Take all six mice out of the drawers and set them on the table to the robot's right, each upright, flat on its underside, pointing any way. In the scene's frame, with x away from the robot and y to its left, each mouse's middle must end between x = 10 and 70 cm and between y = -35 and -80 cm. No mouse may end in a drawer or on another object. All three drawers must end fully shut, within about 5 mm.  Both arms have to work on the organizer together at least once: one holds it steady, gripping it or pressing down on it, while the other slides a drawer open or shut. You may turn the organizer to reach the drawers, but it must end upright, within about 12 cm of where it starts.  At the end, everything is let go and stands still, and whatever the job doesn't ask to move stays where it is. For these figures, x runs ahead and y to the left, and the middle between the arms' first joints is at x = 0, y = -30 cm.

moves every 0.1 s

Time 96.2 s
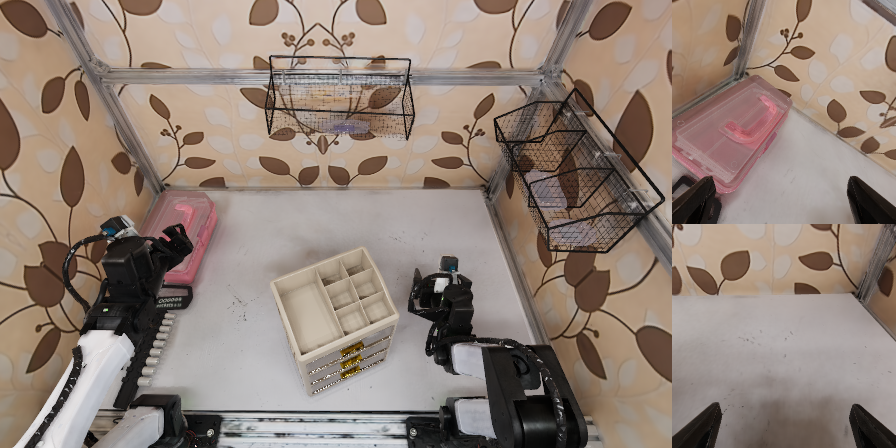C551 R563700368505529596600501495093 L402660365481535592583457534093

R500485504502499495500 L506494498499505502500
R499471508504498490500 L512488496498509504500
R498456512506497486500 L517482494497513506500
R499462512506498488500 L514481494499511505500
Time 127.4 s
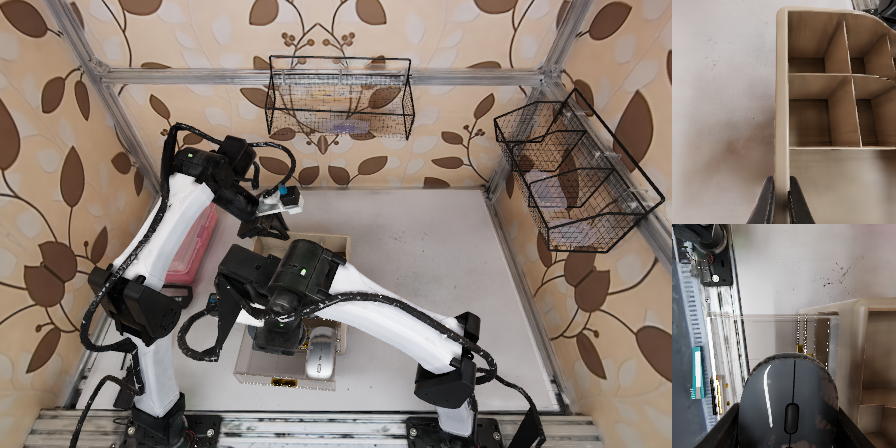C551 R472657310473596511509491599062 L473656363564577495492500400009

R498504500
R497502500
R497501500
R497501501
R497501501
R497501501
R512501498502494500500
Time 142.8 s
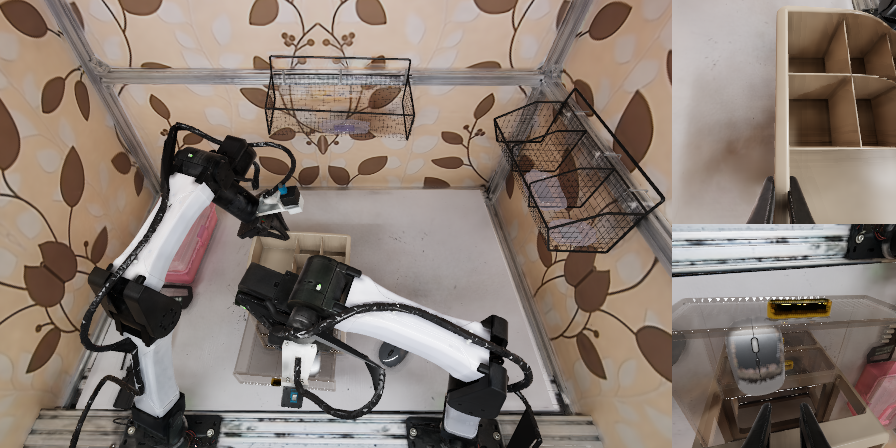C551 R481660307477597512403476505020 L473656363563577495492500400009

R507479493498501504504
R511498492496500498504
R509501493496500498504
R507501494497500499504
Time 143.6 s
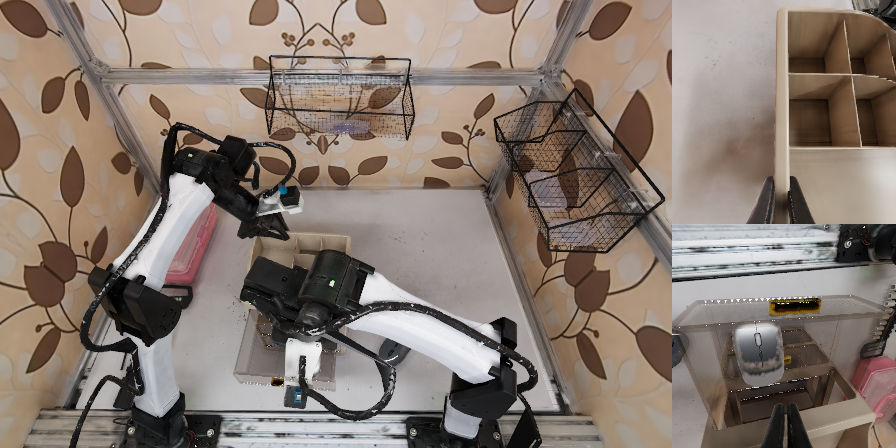C551 R483657305476597510403475506003 L473656363563577495492500400009

R502499499499500500504
R501500500500500500504
R501500500500500500504
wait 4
R501503507500501499540
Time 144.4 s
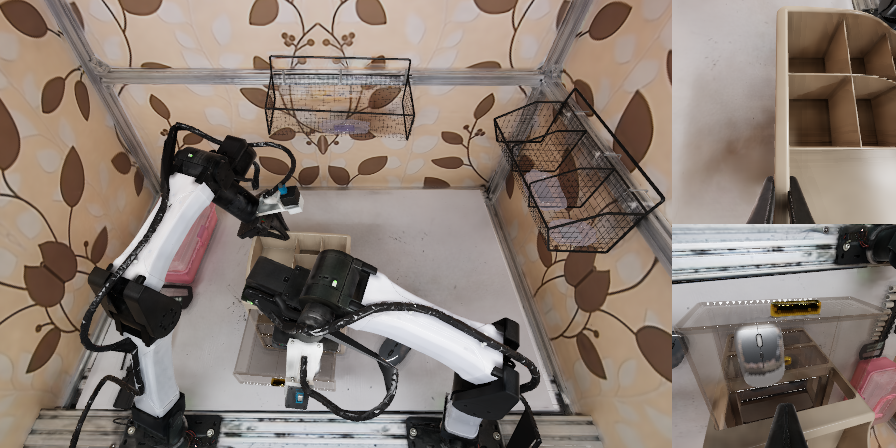C551 R483657305476597509403475506007 L473656363563577495492500400009

R502504512500503499540
R502506515500504499540
R501506515500503499532
R499506513500502500524
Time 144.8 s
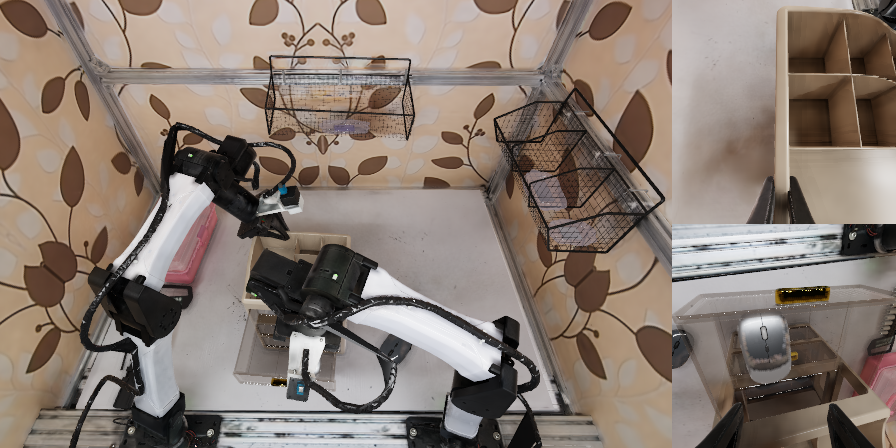C551 R484658308477597510403476510061 L473656363563577495492500400009

R498505512501502500509
R497505512
R497504512501501501500
R496504512501501501500
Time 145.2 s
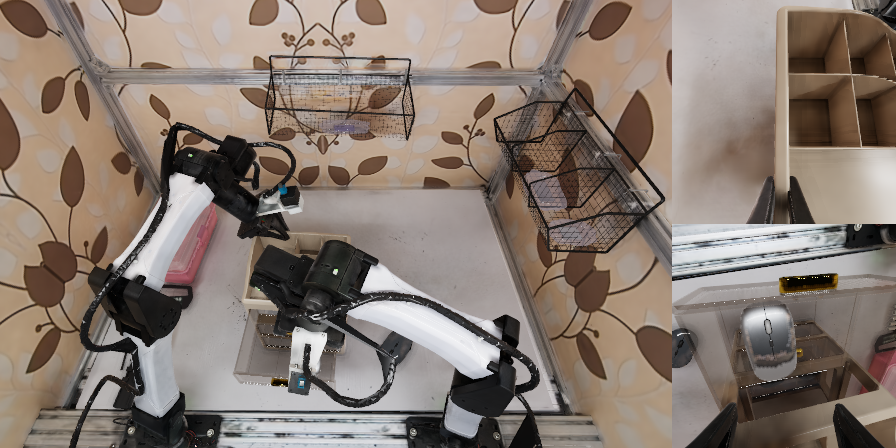C551 R486660310479597510403478514070 L473656363563577495492500400009

R495504510
R494501507
R494501506
R494502505
R494502505
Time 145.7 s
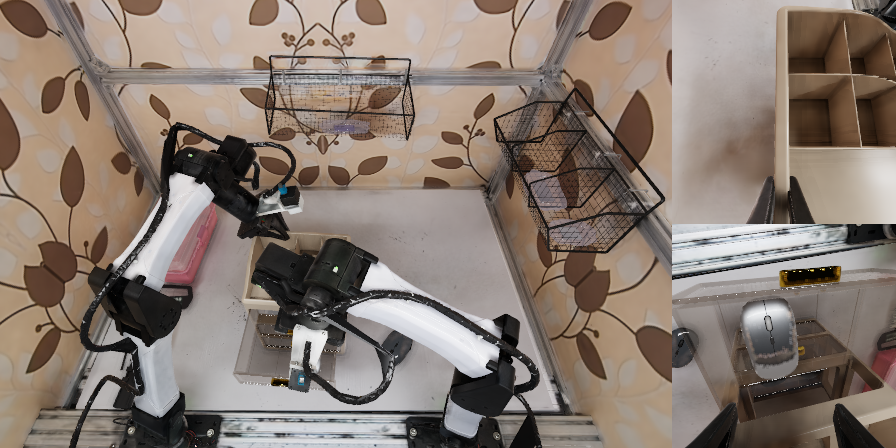C551 R486660311479597510404478514070 L473656363563577495492500400009

R494502505
R494501505
R496501504
R497502502
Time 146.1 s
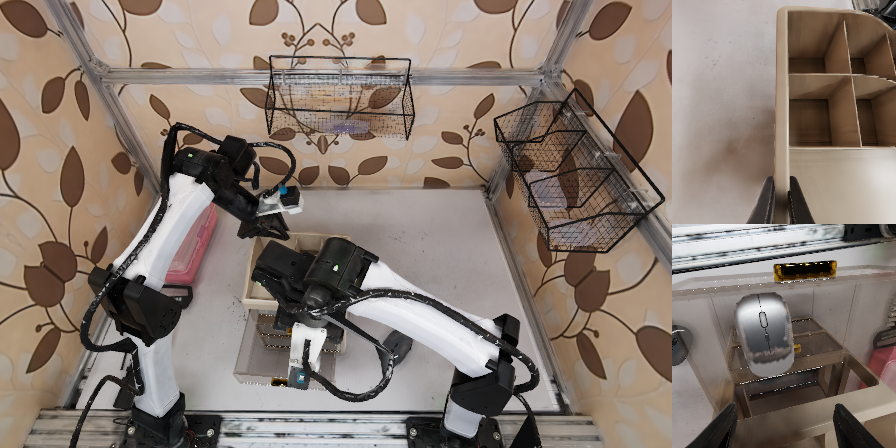C551 R485660312478597511404476513070 L473656363563577495492500400009

R497502501
R498502501
R499502500
hold
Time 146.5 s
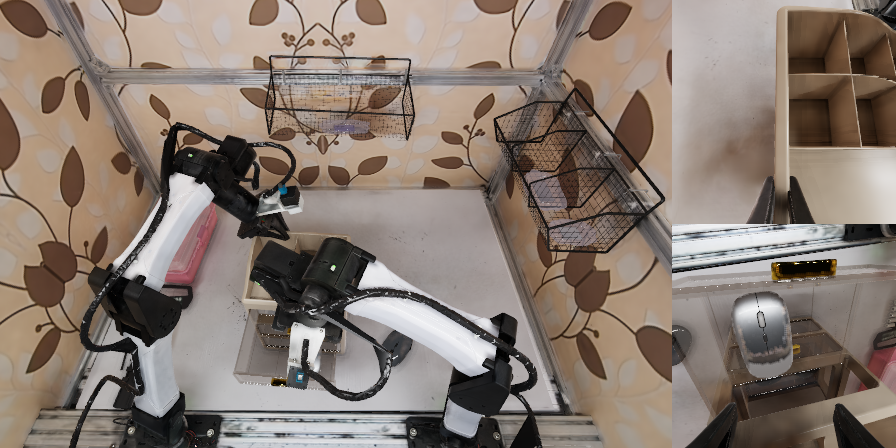C551 R485660313478597511404477513070 L473656363563577495492500400009

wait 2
R500511498499499496500
R500523496497497491500
R500532496496497488500
R500537497495498486500
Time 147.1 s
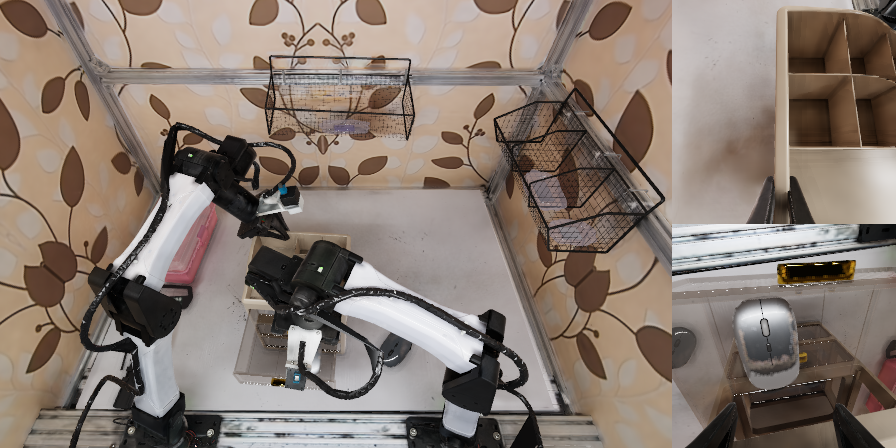C551 R484666313485599508402484513070 L473656363563577495492500400009

R501533497495499487500
R501528497496499489500
R503526496497499490500
R504525496497499490500
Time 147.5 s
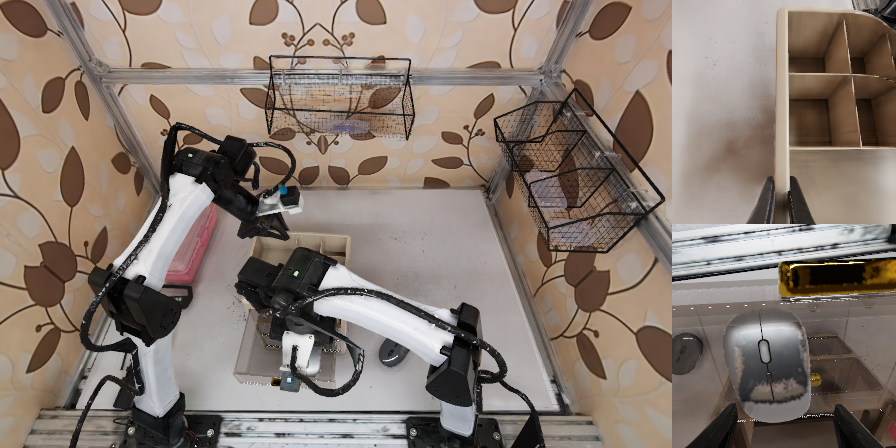C551 R484675313495600503401495513070 L473656363563577495492500400009

R503522496498499493500
R502520497498499495500
R502513497499499497500
R501507497
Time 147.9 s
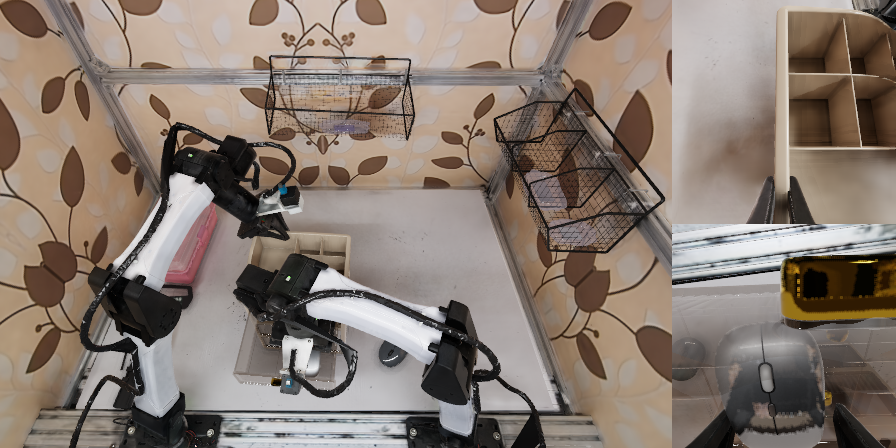C551 R484680313499600502401499513070 L473656363563577495492500400009

R501504497500499498494
R503504497500499498494
R503504496500499498488
R503503497500499498488
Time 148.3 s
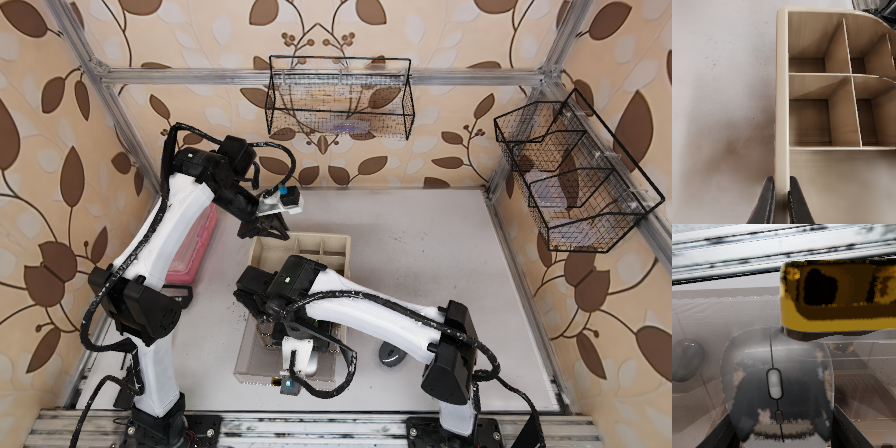C551 R484681313500600501401500513061 L473656363563577495492500400009

R502500498500499499488
R502500499500499499488
R502500499500499499494
R501500499500499499494
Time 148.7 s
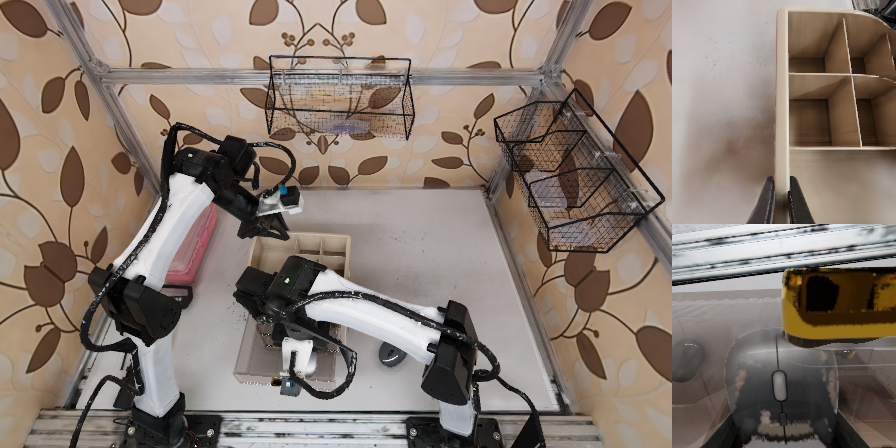C551 R484681312500600501401500513057 L473656363563577495492500400009

R501495494501498501494
R501490490501496502504
R500485486502495504500
R501480485502495506500
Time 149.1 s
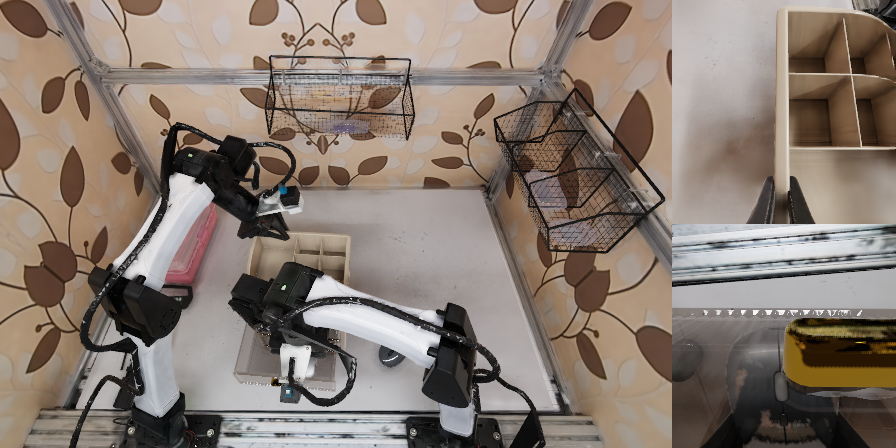C551 R483681310500600502400500509057 L473656363563577495492500400009

R503461490504497513500
R504444489504498519500
R501432484504499522500
R497426481503500522500
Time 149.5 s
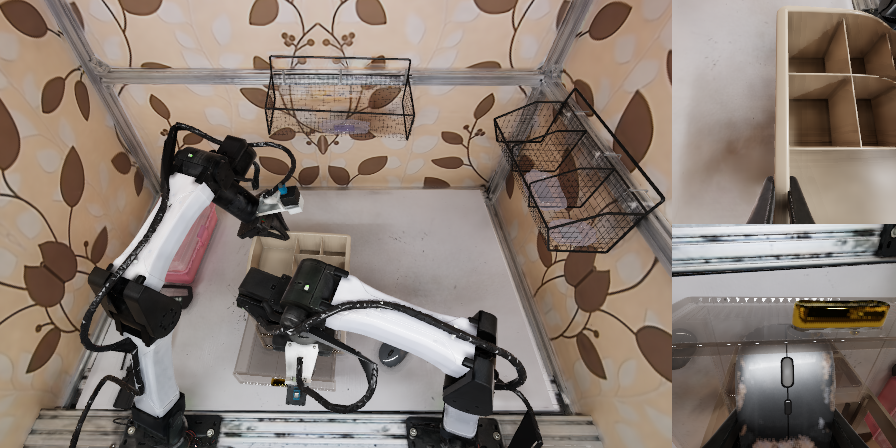C551 R483668309486598510401485505056 L473656363563577495492500400009

R497446482501501515500
R501470485498502508500
R505488490496503503504
R505491496497503502500
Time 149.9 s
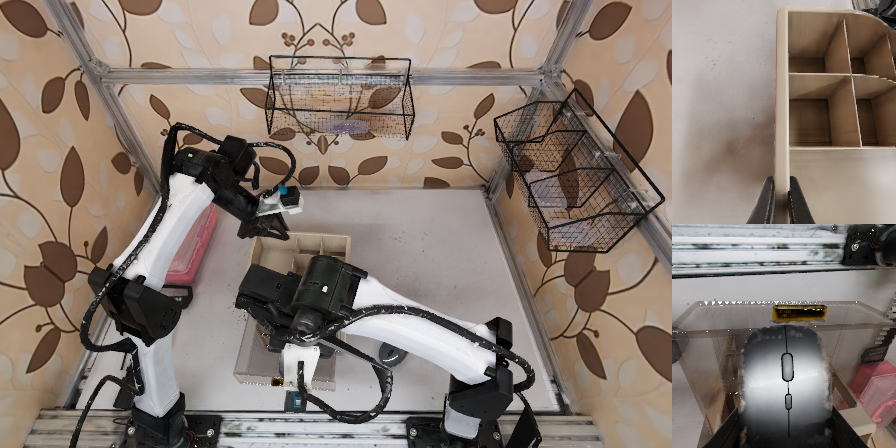C551 R482659305479597511402478503055 L473656363563577495492500400009

R503491498498503503500
R503490499498503504500
R502491499498503504500
R502492499499502503500
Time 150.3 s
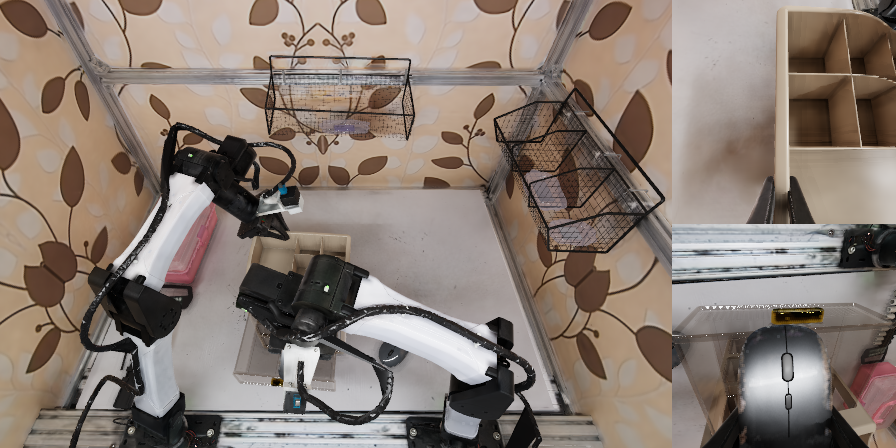C551 R482658304477597509403477504055 L473656363563577495492500400009

R503493500
R503495501
R503499501
R502501501
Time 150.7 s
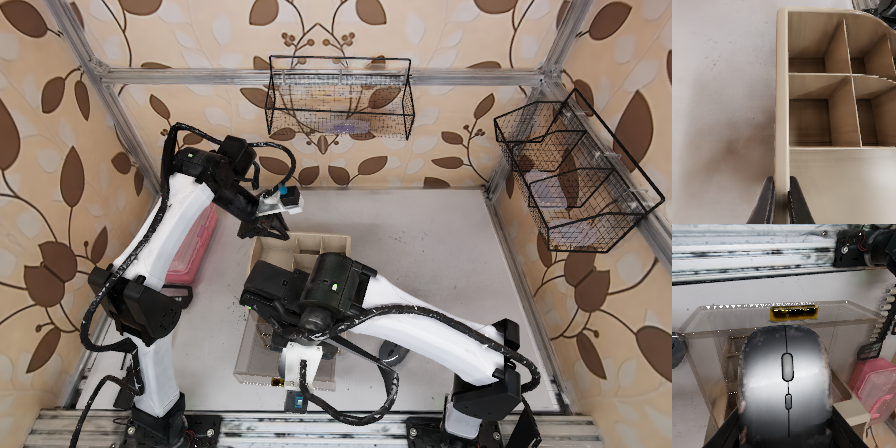C551 R483657304475596510403475505055 L473656363563577495492500400009

R501502501
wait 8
R515502499
R530502497500501499500
R543500496
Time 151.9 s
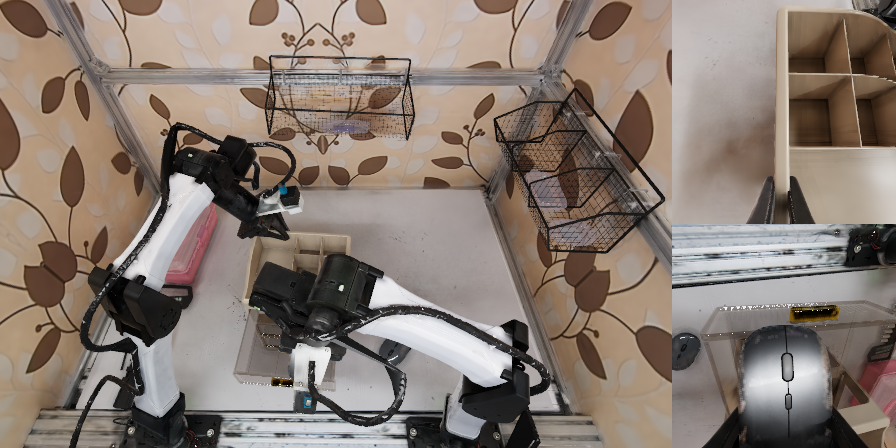C551 R489658304478597509403478507055 L473656363563577495492500400009

R531495496
R529498500501501502500
R530506503501503500500
R536512506500504498500
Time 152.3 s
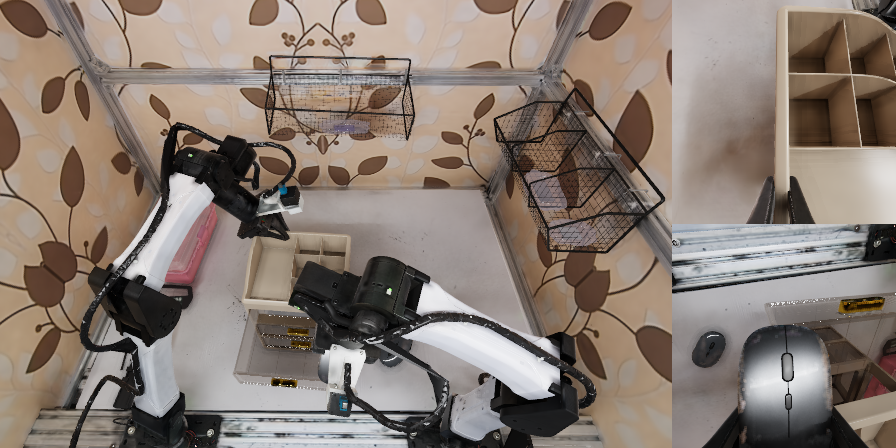C551 R500657303478597510403477511055 L473656363563577495492500400009

R525506504
R523506508502504502500
R524511512502507501500
R531518517501510500500
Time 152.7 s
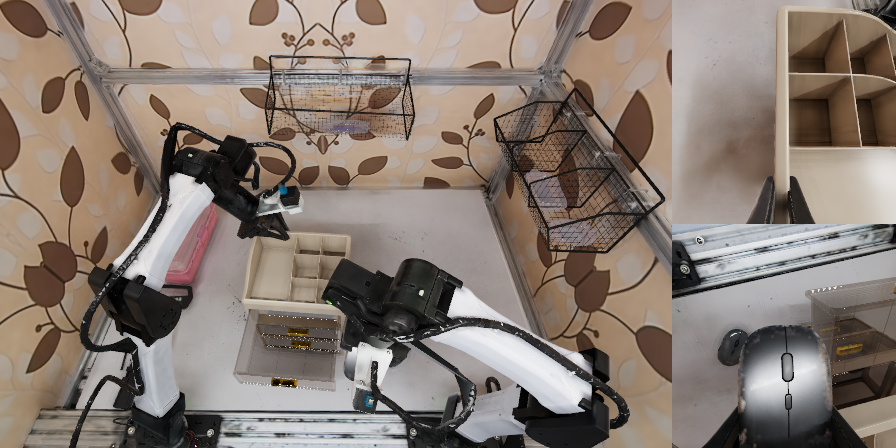C551 R512661305481598511404480519055 L473656363563577495492500400009

R517511514502507502500
R513511518503508503500
R511514522504510504500
R514518525503512503500
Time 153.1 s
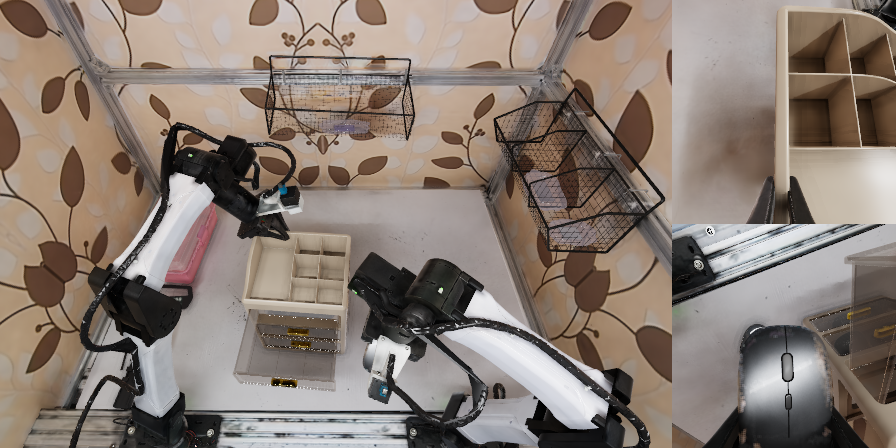C551 R523666309486598513408482534055 L473656363563577495492500400009

R514518529504513503500
R512519532505513503500
R509517531505512503500
R508518533505511503500
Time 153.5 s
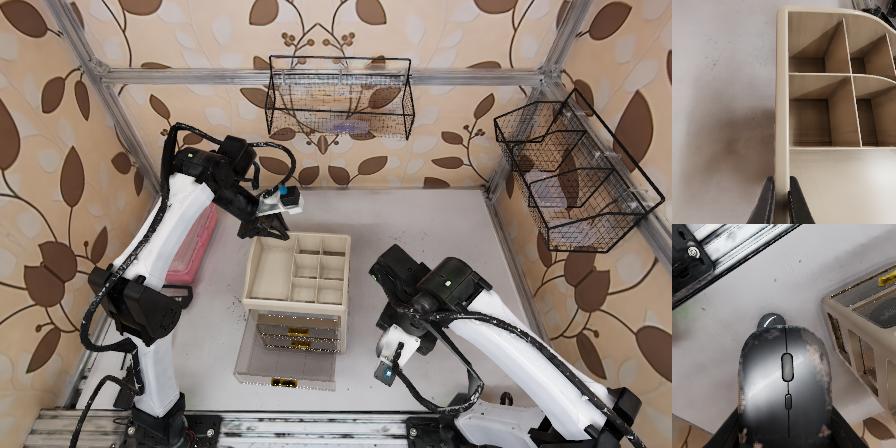C551 R531673316489598514415484550055 L473656363563577495492500400009

R508519537506512503500
R508520538506512503500
R507521540506511503500
R505521544506510502500
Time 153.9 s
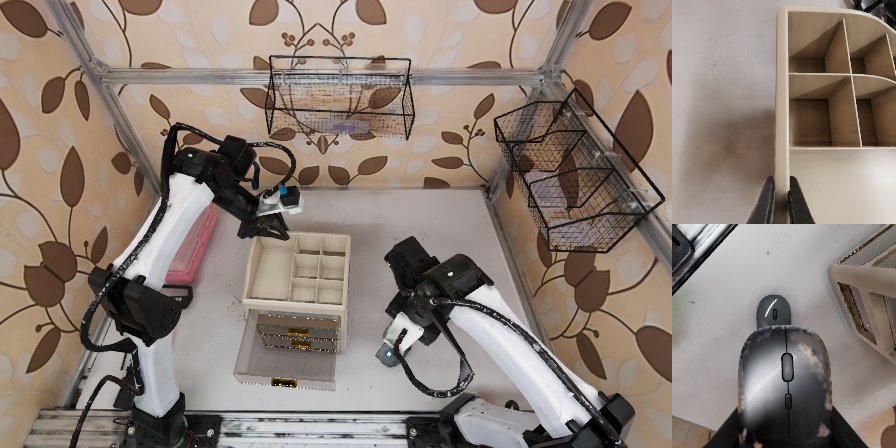C551 R536678323491598516424483562055 L473656363563577495492500400009

R506525547505510501500
R501519538505506501500
R500519539506505501500
R500519542506504501500
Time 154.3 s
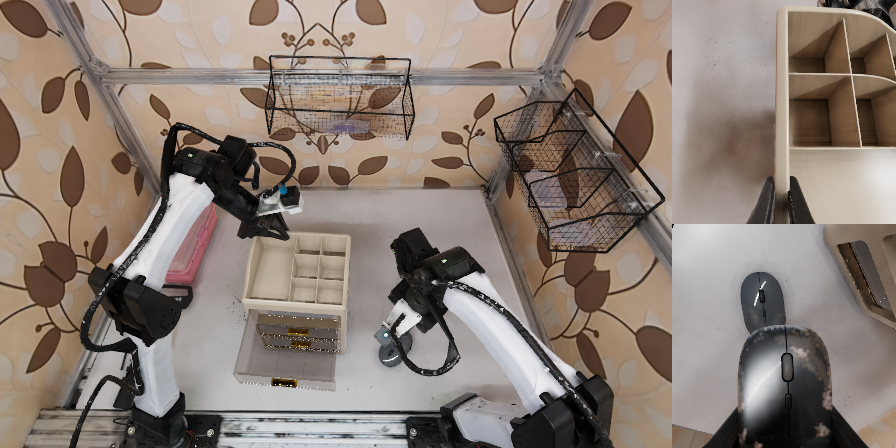C551 R539686333494598517432483571055 L473656363563577495492500400009

R504525548505506501500
R502520540505504501500
R501520540506503501500
R501520542506502501500
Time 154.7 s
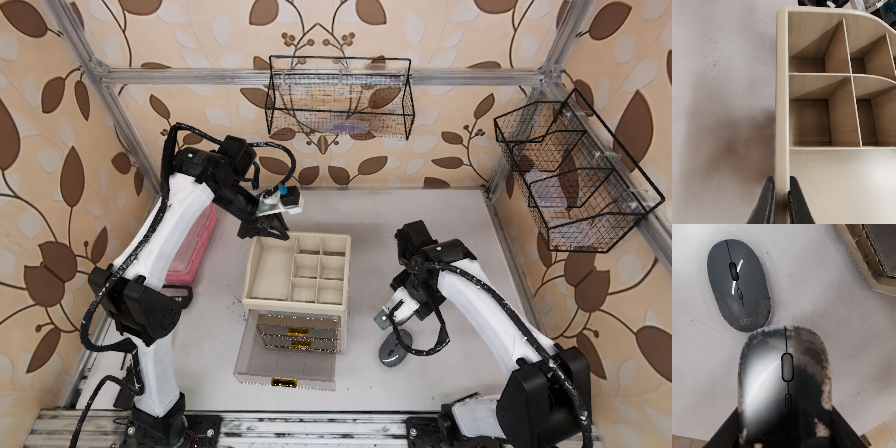C551 R542692342495598517437484576055 L473656363563577495492500400009

R504526547505503500500
R502521539505502500500
R500523536504501500500
R500527534502500499500
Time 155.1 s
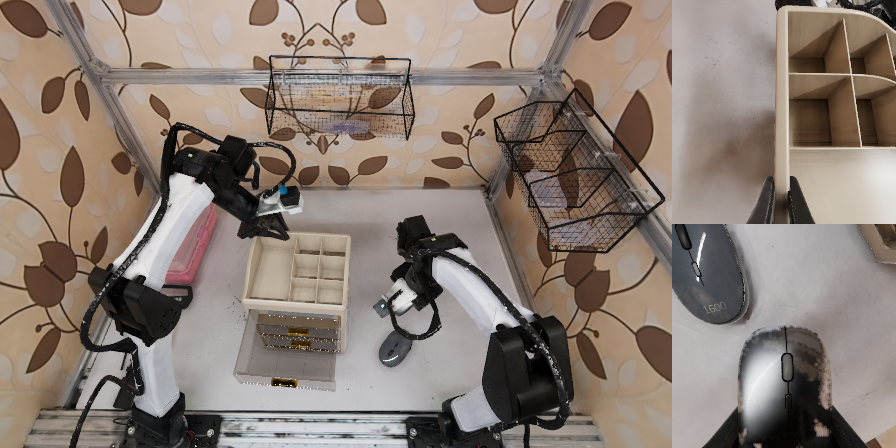C551 R544700351497599516441485579055 L473656363563577495492500400009

R501532533500500499500
R500534528498500498500
R498529523499499498500
R496526519499498499500
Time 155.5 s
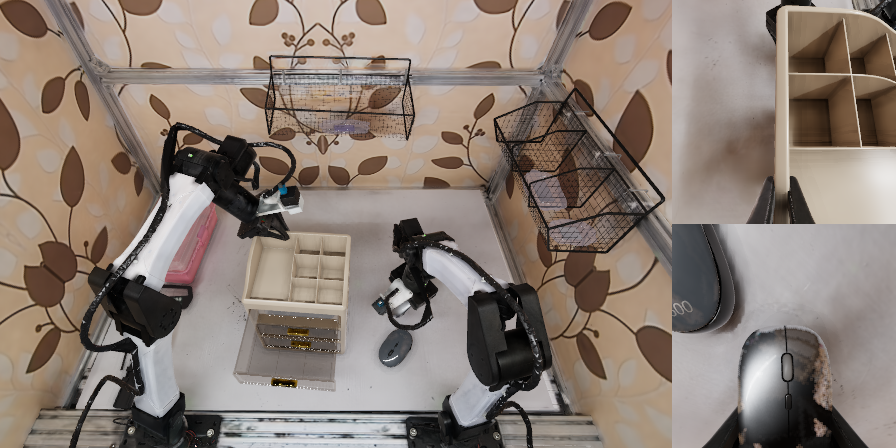C551 R545711354499600508442493581055 L473656363563577495492500400009

R497519518500498499500
R497516517500498499500
R497514516501498499500
R497514515501498499500
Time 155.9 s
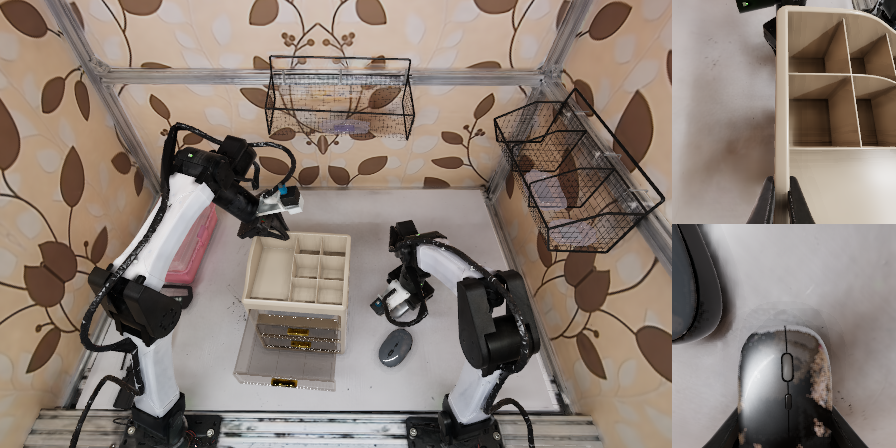C551 R544716355501600503442498581055 L473656363563577495492500400009

R498513513500498499500
R498509513
R498509513
R498511511501498499500
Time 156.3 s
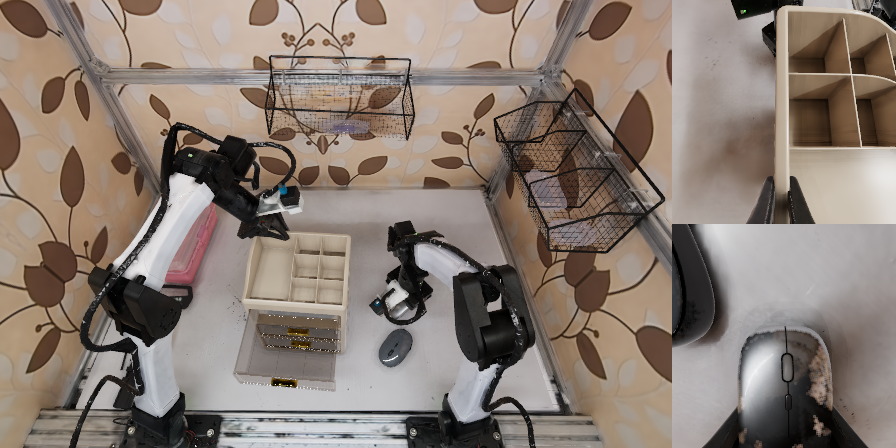C551 R544717356501600501442500581055 L473656363563577495492500400009

R499514510500498499500
R499516510499498499500
R499515509
R498513508
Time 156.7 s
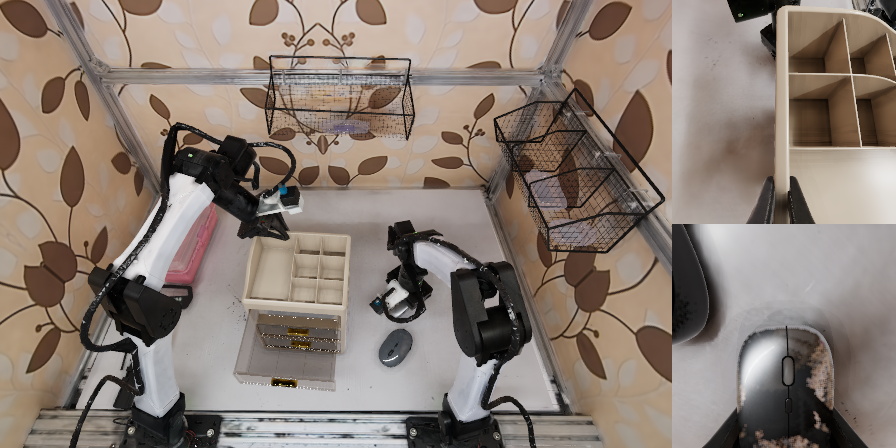C551 R545719356501600500442501581055 L473656363563577495492500400009

R497511508501498499522
R497510507501498499522
R498507507501499499515
R499501506
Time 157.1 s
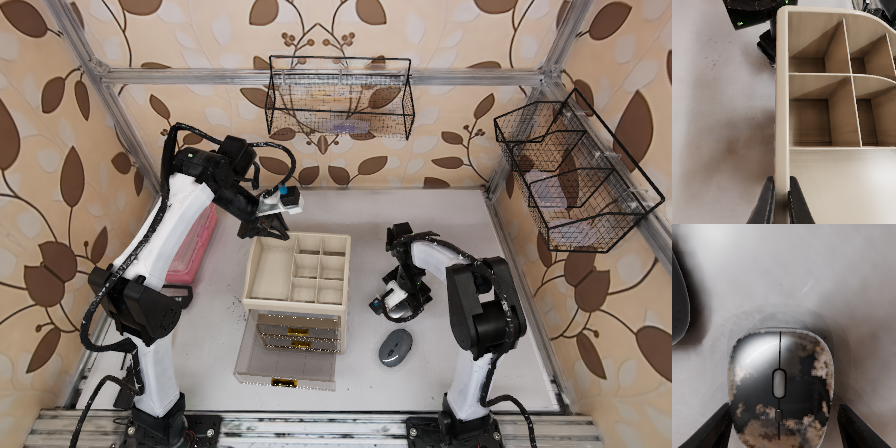C551 R544722357502600499442502581076 L473656363563577495492500400009

R499498504
R500498503
R500498502
R500499500
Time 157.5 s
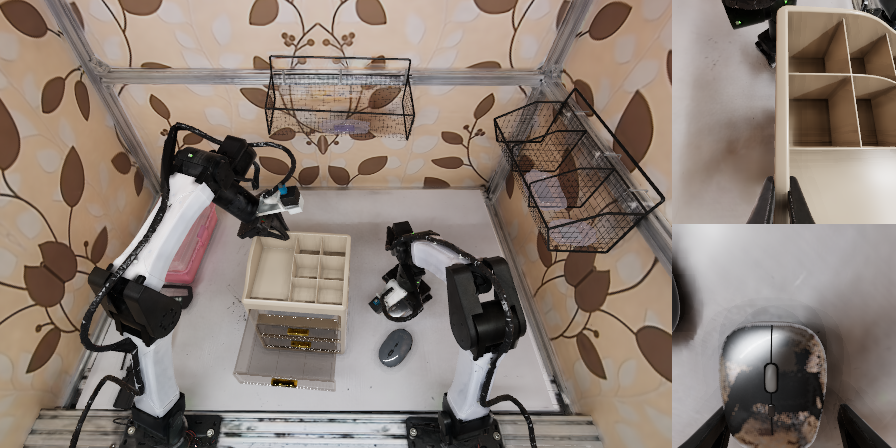C551 R544722359502600500441501581076 L473656363563577495492500400009

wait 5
R500485499505500502500
R500469499510500503500
R500447496512502501500
R500432494511504498500
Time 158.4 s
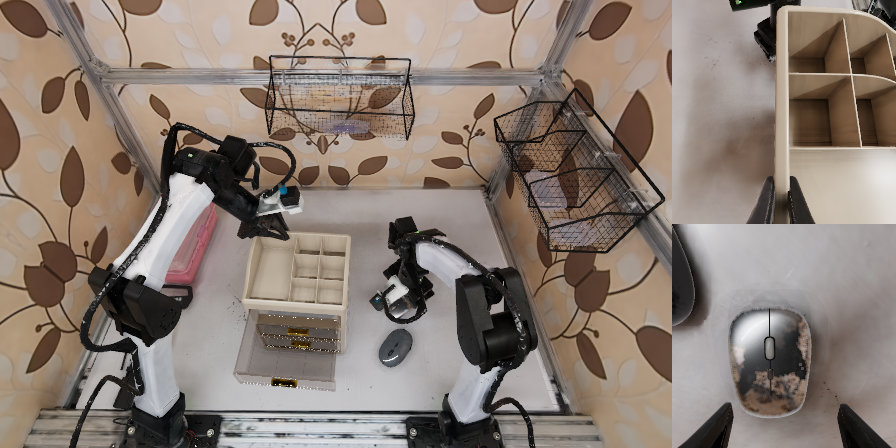C551 R544712359501600509441493580076 L473656363563577495492500400009

R499437474507504495500
R500446456504504494500
R503462443502504494500
R506473442500504494500
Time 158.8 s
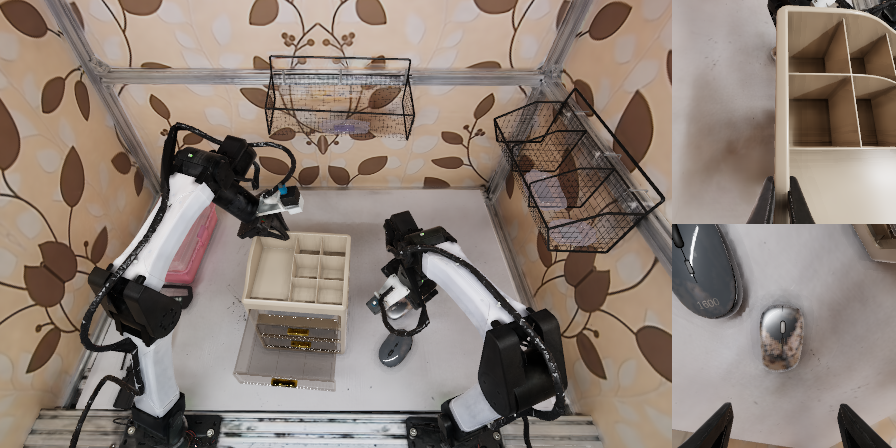C551 R541694349504598519439487578076 L473656363563577495492500400009

R507481447499504494500
R507489462499504495500
R504489464500502495500
R501488462501500495500
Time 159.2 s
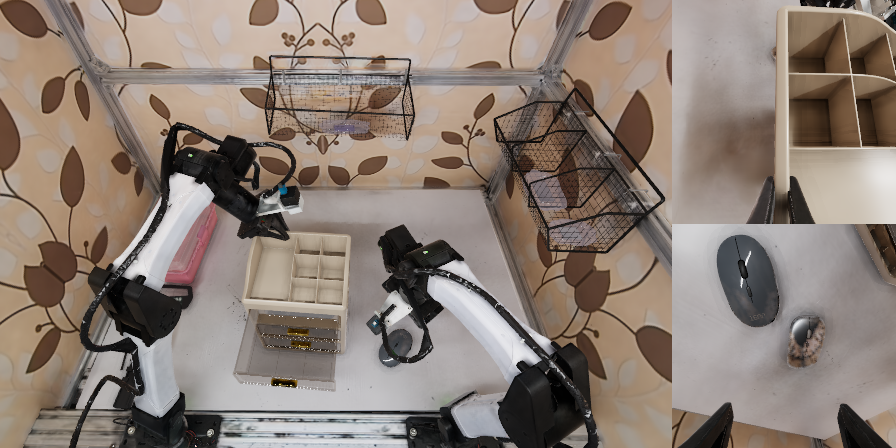C551 R540689337508598520437490577076 L473656363563577495492500400009

R498485456502497495500
R501488465502499497500
R500490465502497496500
R497491464502495496500
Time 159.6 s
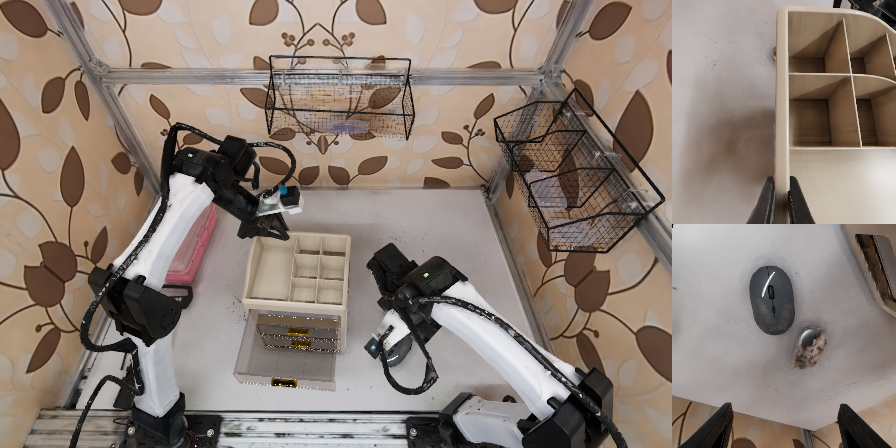C551 R537684327509597524430489571076 L473656363563577495492500400009

R493490461502491495500
R492489460503489496500
R491488462504488496500
R494490473504492498500
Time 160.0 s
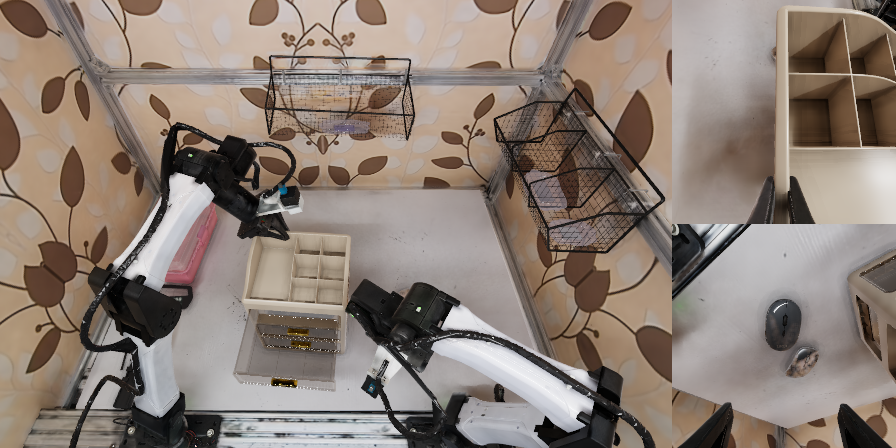C551 R531681313508596528417491554076 L473656363563577495492500400009

R493488474504491499500
R490485474505489500500
R492487479505491501500
R491487478505491501500
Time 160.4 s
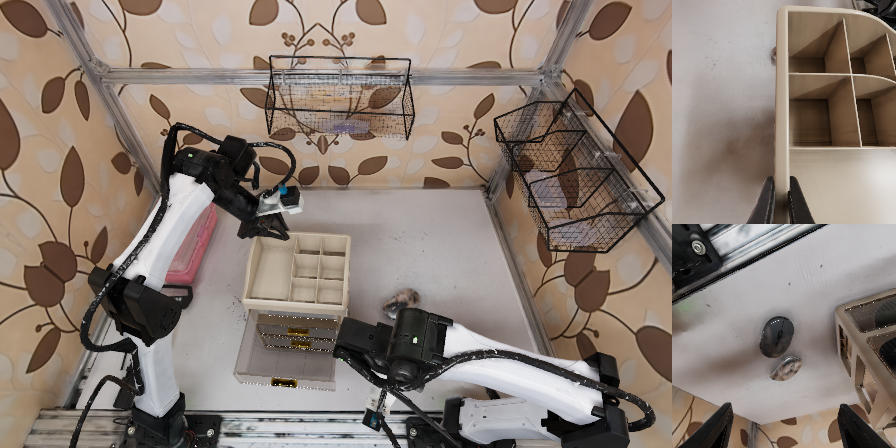C551 R526678305504595531408491539076 L473656363563577495492500400009

R490487477505489501500
R483484469506484502500
R482484468506483502500
R490489480505491502500
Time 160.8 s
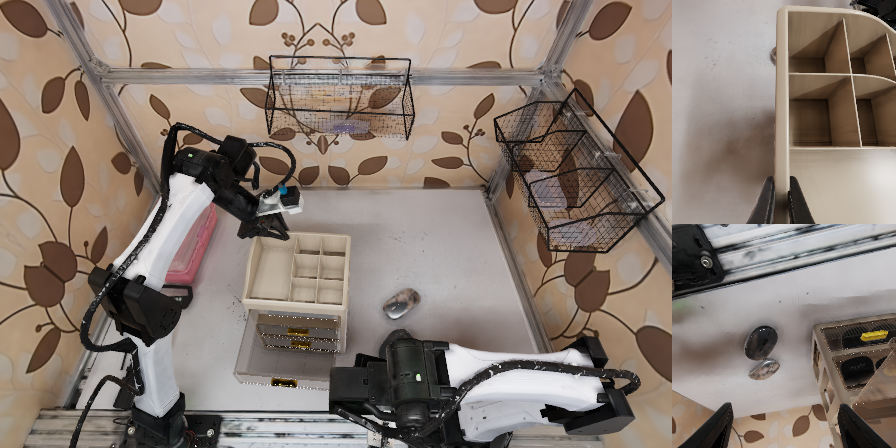C551 R520674294495593536402489517076 L473656363563577495492500400009

R489489481504492503500
R487488479504491505500
R487489480504491505500
R484489479504492505500
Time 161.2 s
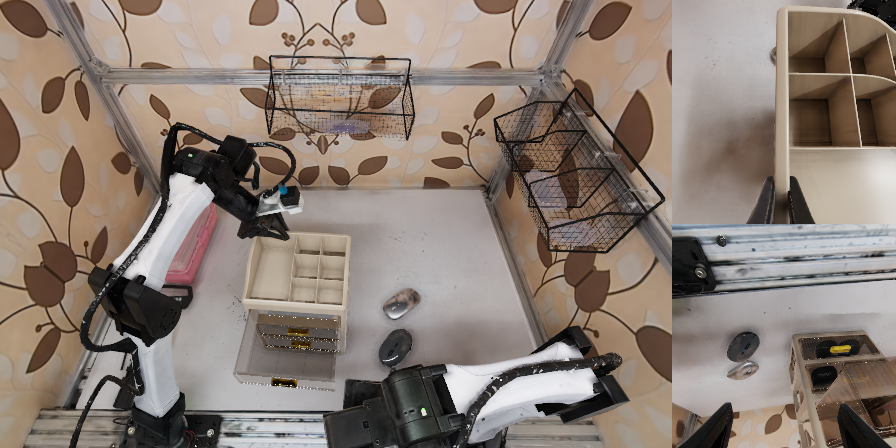C551 R515671286487592537401485502076 L473656363563577495492500400009

R480489479505493504500
R474488475505492505500
R467491481506496503500
R463494489507502503500
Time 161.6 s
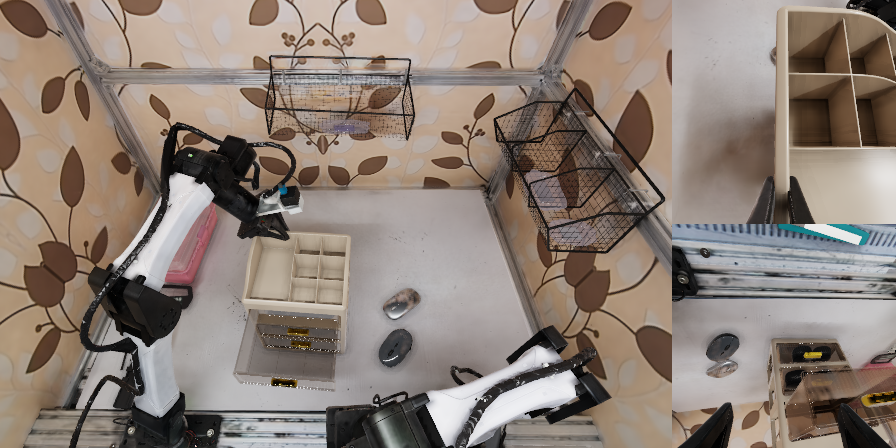C551 R506669277482590539402484491076 L473656363563577495492500400009

R457496493509505502500
R470498497507505502500
R470500504506507503494
R469501512506509504494
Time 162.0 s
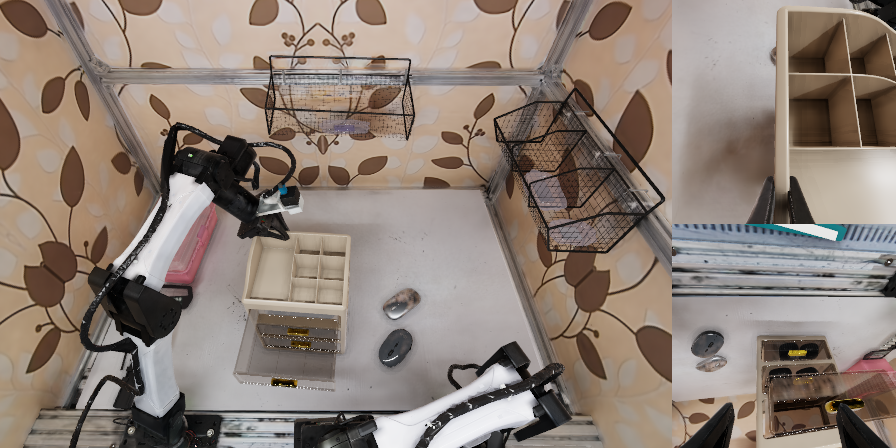C551 R495670275484587546401486492073 L473656363563577495492500400009

R460502515506512505500
R468503514505510504500
R467504516505511505500
R466503518505512506500
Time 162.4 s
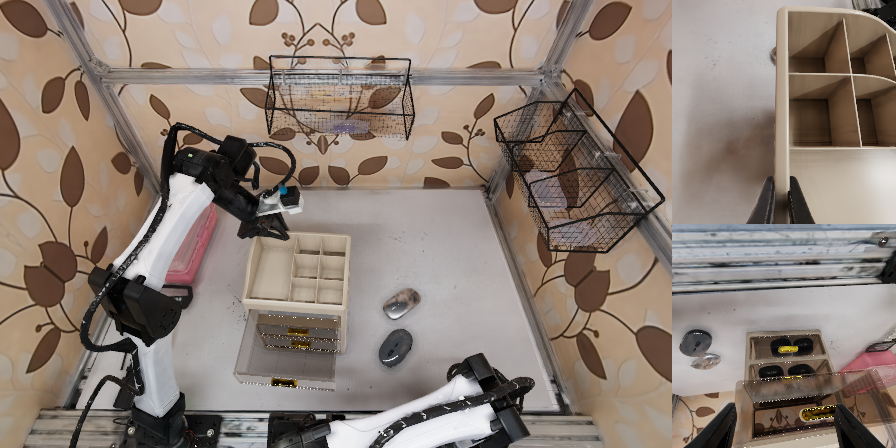C551 R485672278488585551401486500071 L473656363563577495492500400009

R459504522506514506500
R470504519505511505500
R483503525504507502500
R494498532504503499500
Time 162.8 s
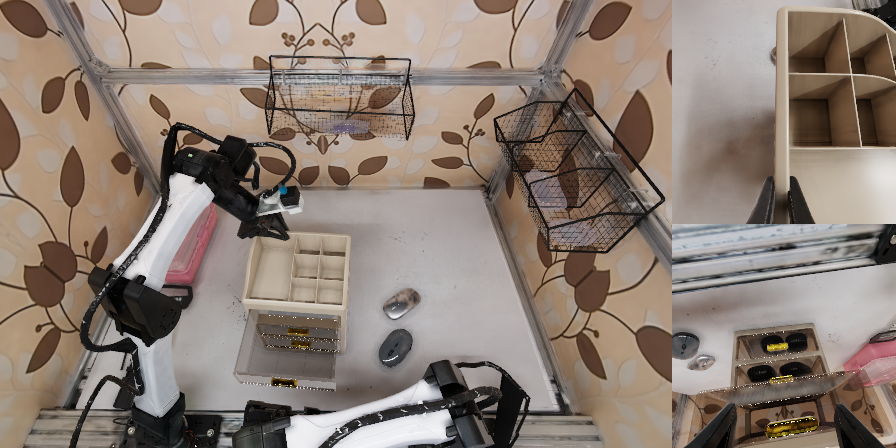C551 R476675283492583555401485508071 L473656363563577495492500400009

R498496543504502497500
R499496549504500495500
R500497539503499496500
R501497539503498496500
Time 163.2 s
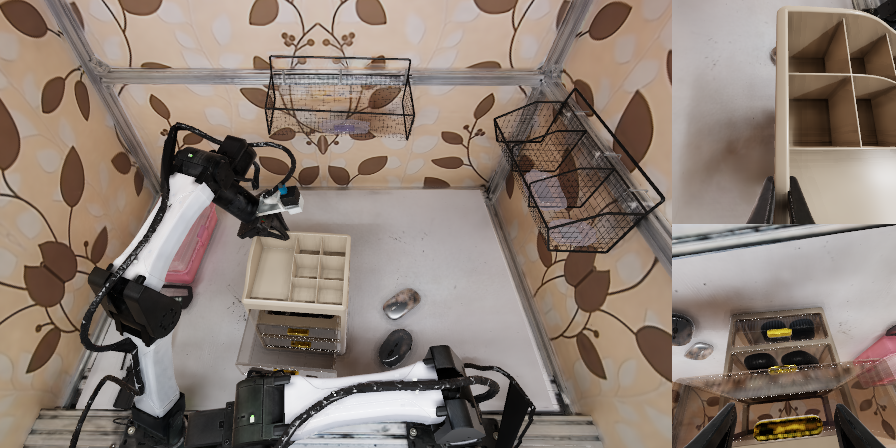C551 R476674296497583556401490510071 L473656363563577495492500400009

R502497541504498495500
R503497540504499496500
R504497544504499495500
R505497546505499495500
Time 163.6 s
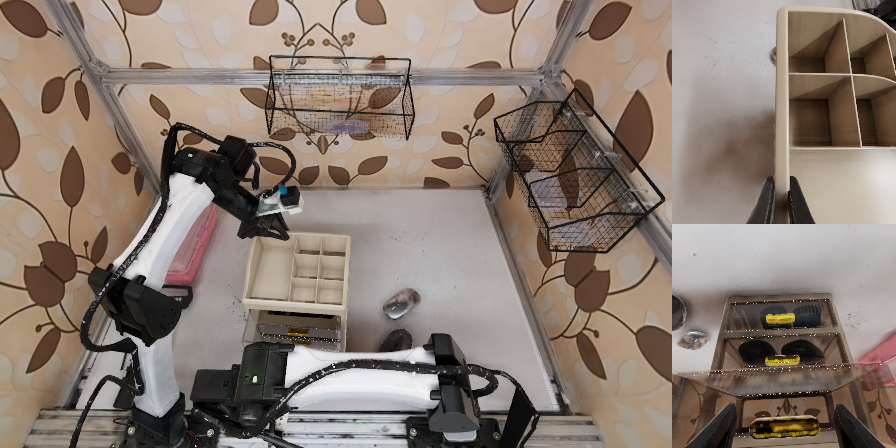C551 R477674305500582557401494509071 L473656363563577495492500400009

R504497540504499496500
R504498539505499495500
R504498537505498495500
R503499533504499495500
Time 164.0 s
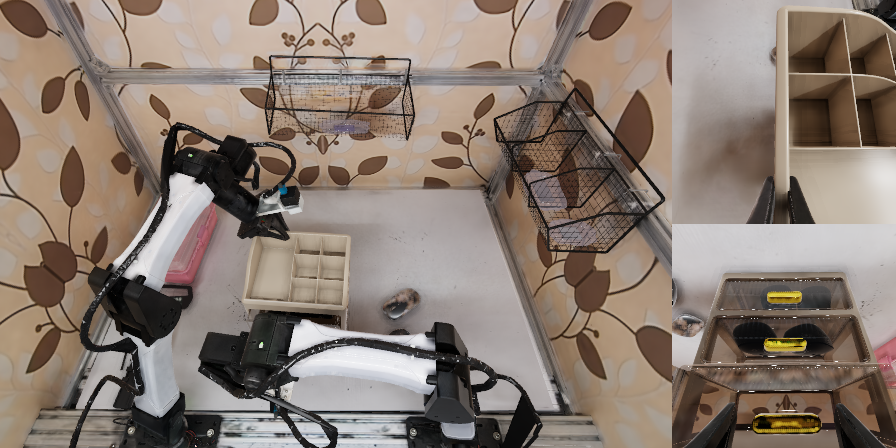C551 R478674317504581558400498508071 L473656363563577495492500400009

R502499530504500496500
R500500521504500497500
R499499514504500499500
R497501498502500500500
